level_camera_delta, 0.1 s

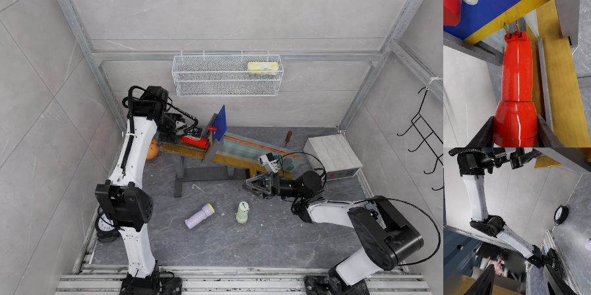R 82 638 370, -99 -13 2, -12 95 27, 55. L -149 616 565, 30 86 42, -20 48 -85, 45. Camera 896, 0 77 63, 100 0 0

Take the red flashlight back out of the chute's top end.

R506495497472499499501 L490470477520511504455
